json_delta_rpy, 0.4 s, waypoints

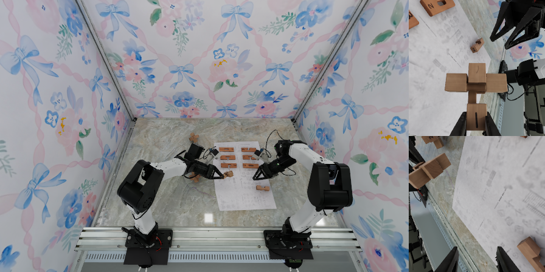R 245 -192 103, -20 69 -69, 37 -61 -71, 40. L 251 -17 104, -16 -89 -42, -49 -29 82, 18. Camera -123 67 879, 63 0 -78, 0 -100 1

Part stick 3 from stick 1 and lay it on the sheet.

{"right": {"position": {"x": 26.6, "y": 58.7, "z": 35.9}, "rotation": {"roll": -8.1, "pitch": 43.0, "yaw": -33.3}}, "left": {"grip": 0.05}}
